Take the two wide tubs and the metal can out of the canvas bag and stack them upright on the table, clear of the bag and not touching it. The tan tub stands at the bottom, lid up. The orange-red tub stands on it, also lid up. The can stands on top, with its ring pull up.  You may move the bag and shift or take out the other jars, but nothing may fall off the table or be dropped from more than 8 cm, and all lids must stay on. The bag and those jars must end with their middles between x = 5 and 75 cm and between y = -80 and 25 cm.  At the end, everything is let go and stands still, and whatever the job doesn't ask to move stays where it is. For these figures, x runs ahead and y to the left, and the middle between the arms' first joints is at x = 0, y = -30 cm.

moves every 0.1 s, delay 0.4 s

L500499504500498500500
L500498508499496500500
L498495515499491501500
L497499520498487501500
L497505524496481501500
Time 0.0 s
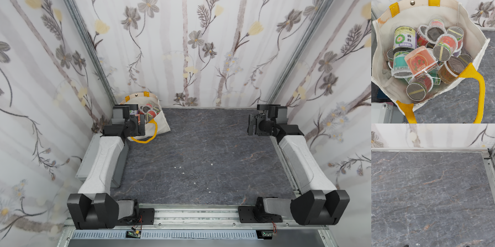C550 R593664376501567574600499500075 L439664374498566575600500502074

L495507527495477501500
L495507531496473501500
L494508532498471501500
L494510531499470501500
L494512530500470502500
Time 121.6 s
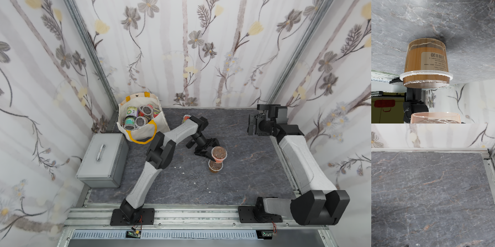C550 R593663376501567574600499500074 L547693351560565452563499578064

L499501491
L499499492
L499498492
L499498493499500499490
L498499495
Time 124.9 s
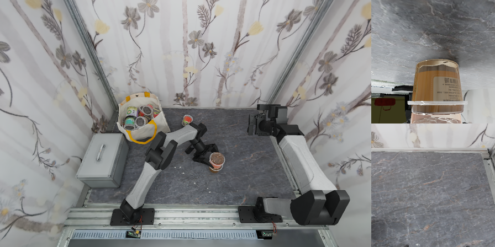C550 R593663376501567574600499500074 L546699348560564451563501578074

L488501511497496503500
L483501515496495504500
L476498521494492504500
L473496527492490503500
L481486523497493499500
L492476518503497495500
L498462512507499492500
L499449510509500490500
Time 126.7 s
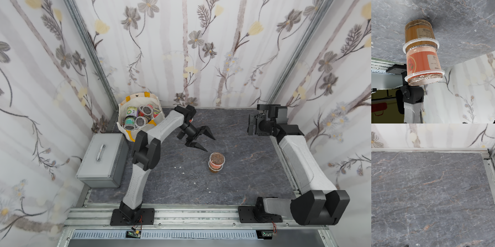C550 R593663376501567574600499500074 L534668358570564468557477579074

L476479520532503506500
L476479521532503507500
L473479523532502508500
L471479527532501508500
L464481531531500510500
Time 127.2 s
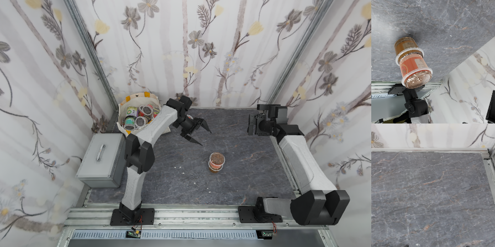C550 R593663376501567574600499500074 L527660362567573488561454565074

L460482535530499511500
L466488530523498510500
L464491529520497510500
L462491529520497511500
L459490531520496511500
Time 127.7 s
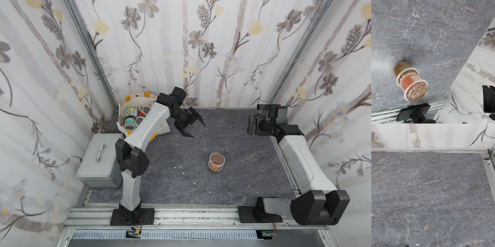C550 R593663376501567574600499500074 L517652369562578513566440544074

L456487533521496512500
L455486533520496513500
L455486533520496514500
L454491533518496515500
L453495533516496516500
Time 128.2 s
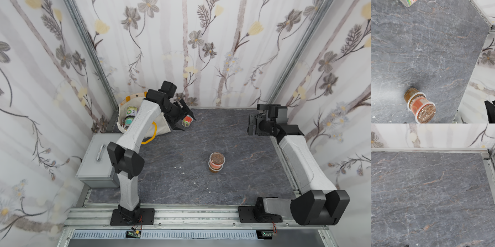C550 R593663376501567574600499500074 L504650377553579531571439535074

L453496535515496516500
L452497536515496517500
L452501537514496519500
L453505535511497519500
L452509534509498521500
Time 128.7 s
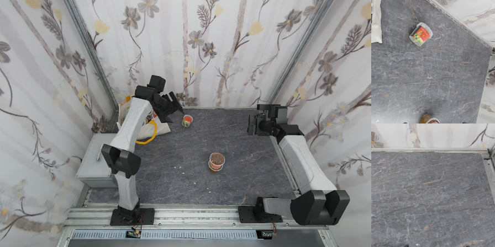C550 R593663376501567574600499500074 L489647387540579547578444527074

L451515536508498522500
L455520534505499522500
L454525533503500523500
L453527532502501524500
L457524529502500522500
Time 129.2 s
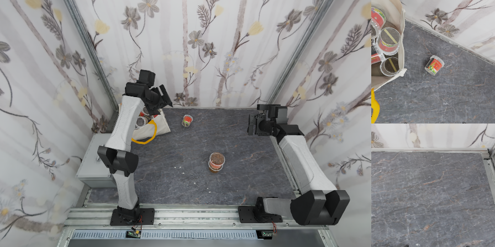C550 R593663376501567574600499500074 L474645396524575561587455521074

L455525528501501523500
L453528528499501525500
L456530525497501523500
L454531527496501524500
L453528528497501524500
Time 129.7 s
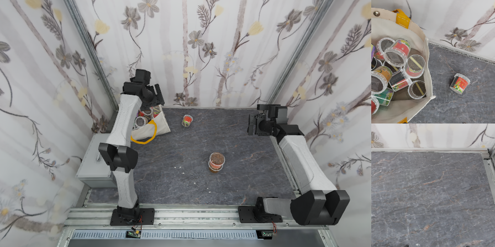C550 R593663376501567574600499500074 L461649404508574567595474517074

L455524527498501522500
L453523526497500523500
L452523527495500524500
L454523526495500523500
L454529525494501521500
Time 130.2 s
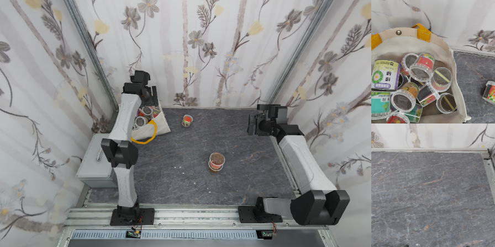C550 R593663376501567574600499500074 L448656412492574566599498514074

L456531523493501519500
L459530522493500518500
L469525517494500514500
L475523514495500511500
L477521513496500508500
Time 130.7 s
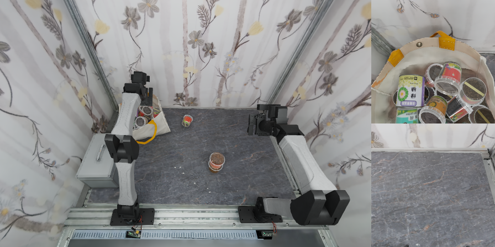C550 R593663376501567574600499500074 L435662419477573565597520511074

L477523513496499507500
L477527512495499507500
L480527511494499506500
L482525508494499506500
L484524508495499505500
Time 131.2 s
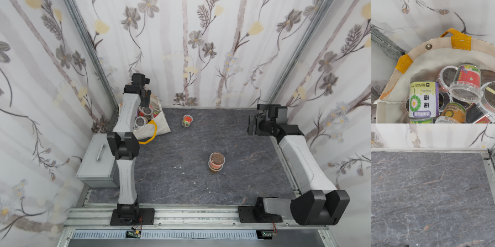C550 R593663376501567574600499500074 L429666423471572563595530509074

L484523507495498504500
L483525507495498504500
L483527507494498503500
L485524506495498503500
L487521506496499503500
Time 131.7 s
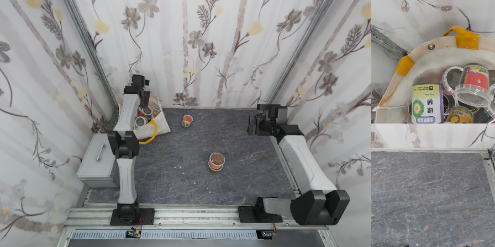C550 R593663376501567574600499500074 L427669425470572563594533508074

L488518505496499503500
L488519504496499503500
L488519503495499503500
L488519503495499503500
L488519502495498503500
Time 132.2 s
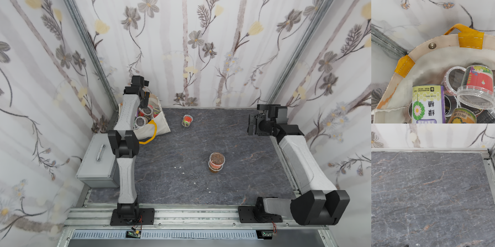C550 R593663376501567574600499500074 L426671426469572562594533508074

L489519502495498503500
L489519503495498503500
L488519502495498503500
L488519503495498503500
L489519503495498503500
L489519503495498503500
L488519503496498503500
L488518503496498503500
L489519503495498503500
L488519502495498503500
L489519502495498503500
L488519503495498503500
L489519503495498503500
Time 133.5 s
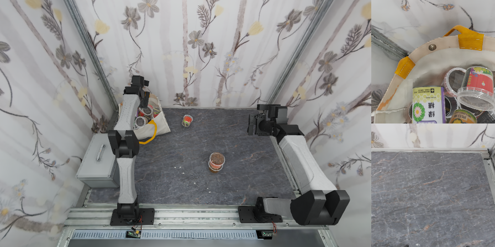C550 R593663376501567574600499500074 L426671426469572562594533508074

L489518503495498503500
L489518503496498503500
L489517504496498503500
L489518503496498503500
L488518503496498503500
L488518503496498503500
L482531505494498503500
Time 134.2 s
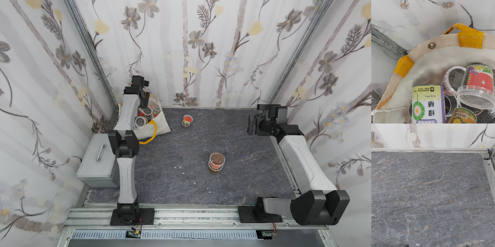C550 R593663376501567574600499500074 L426672426469572562594533507074

L476544506491497503500
L472554505490497503500
L471561506490497502500
L473561505491497502500
L475560505492498501500
L476559504492498501500
L478558503492499500500
L482552501491499500500
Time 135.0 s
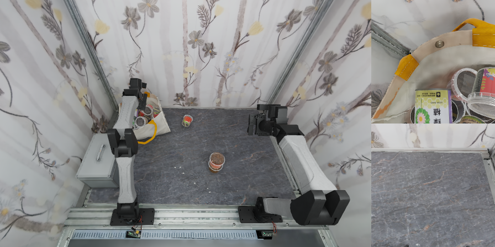C550 R593663376501567574600499500074 L419680429467572561593534511074

L485547499491500500500
L487542500492500500500
L491529500495500500500
L496517499497500501500
L496516498496500501500
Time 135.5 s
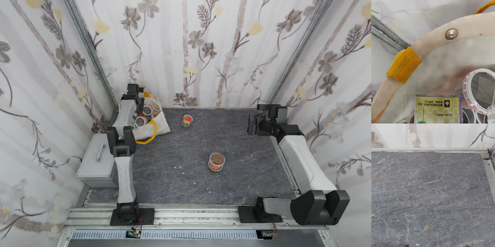C550 R593663376501567574600499500074 L415689431466573560593534512074

L496514498496499501500
L494511498497499501500
L493511498497499501500
L493511498497499501500
L493511498497499501500
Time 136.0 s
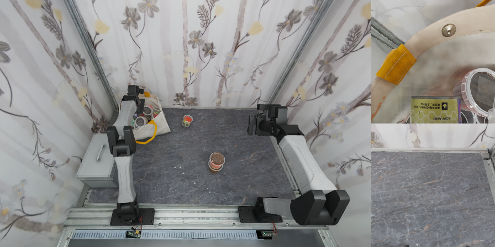C550 R593663376501567574600499500074 L415691432467573560594533512074

L493511498497499501500
L495511499497499501500
L496511499497500501500
L496510499497500501500
L496511499497499501500
L496511499497500501500
L496510499497499501500
L496511499497499501500
L496510499
L496510500
L496510500
L496510500
L496510500
L496510500
L496509500
L496505501
L497501502
L497501502
L497501502
L497501502500500501482
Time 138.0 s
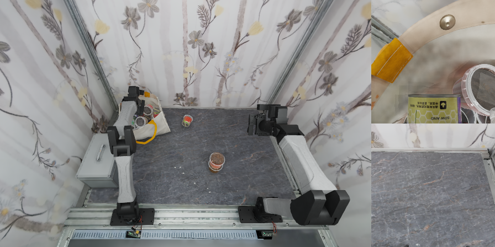C550 R593663376501567574600499500074 L414693431466574558593534511074

L497501502500500501482
L498501502500500500486
L498501502500500500487
L499501502500500500487
L498501502
L498501502
L499501502
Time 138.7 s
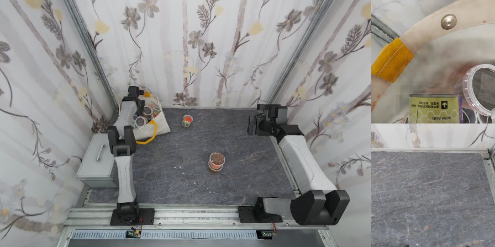C550 R593663376501567574600499500074 L414693431466574558593534512070

L498501502
L498501502
L498501502
L498501502
L499501502
L499501502
L499501502
L499501502
L499501502
L498501502
L499501502
L499501502
L499501501
L499501501
L499501501
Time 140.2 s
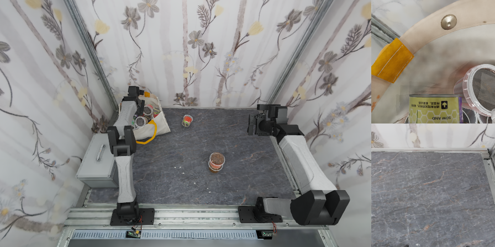C550 R593663376501567574600499500074 L414693431466574558593534511070

L499501501
L499501501
L499501501
L499501501
L499501501
L499501501
L499501501
L499501501
L500492503502500500490
L501484506
L503474507504500501490
L505464507506499501490
L506446505510499502490
L506429504514499503490
L507426500515499503490
L509426493515499503490
L516418486516498500490
